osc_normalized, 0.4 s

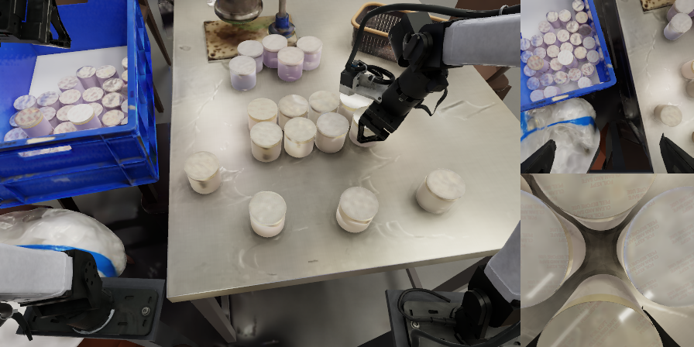R 376 -187 40, 17 25 -95, 82 -57 0, 65. L 276 343 313, 51 1 -86, -1 -100 -2, 92. Camera -95 9 565, 55 5 -83, 5 -100 -3

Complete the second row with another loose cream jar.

[0.031, 0.019, 0.054, 0.005, -0.037, -0.003, -0.26, 0.000, 0.000, 0.000, 0.000, 0.000, 0.000, -1.00]
